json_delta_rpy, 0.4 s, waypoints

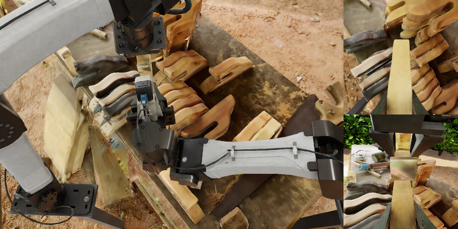R 228 171 178, 99 17 -2, 17 -98 6, 31. L 310 187 226, 45 9 -89, 18 -98 -1, 29. Camera -97 95 657, 47 3 -88, 4 -100 -2

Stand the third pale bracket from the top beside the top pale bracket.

{"right": {"position": {"x": -4.0, "y": 0.8, "z": 17.5}, "rotation": {"roll": 1.8, "pitch": -0.4, "yaw": 0.6}, "grip": 0.54}, "left": {"position": {"x": -0.5, "y": 0.5, "z": -3.7}, "rotation": {"roll": 0.7, "pitch": 0.7, "yaw": 0.0}, "grip": 0.00}}
